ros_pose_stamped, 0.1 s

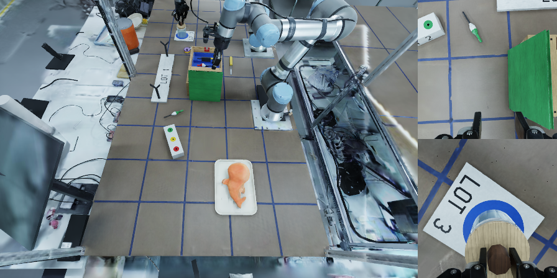R 683 -521 116, 0 0 -100, 83 56 0, 25. L 413 325 371, 22 0 -98, -3 -100 -1, 40. Camera 455 1131 1014, -2 -48 -87, -100 -1 3
right_pose: {position: {x: 0.6828, y: -0.5206, z: 0.1165}, orientation: {x: -0.470, y: -0.883, z: -0.002, w: 0.000}}
right_gripper: {position: 0.0250}
left_pose: {position: {x: 0.4133, y: 0.3246, z: 0.3710}, orientation: {x: -0.994, y: 0.018, z: -0.109, w: 0.001}}
left_gripper: {position: 0.0400}

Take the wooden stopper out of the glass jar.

right_pose: {position: {x: 0.6848, y: -0.5130, z: 0.1400}, orientation: {x: -0.470, y: -0.883, z: -0.002, w: -0.002}}
right_gripper: {position: 0.0002}
left_pose: {position: {x: 0.4133, y: 0.3245, z: 0.3710}, orientation: {x: -0.994, y: 0.017, z: -0.109, w: 0.001}}
left_gripper: {position: 0.0399}
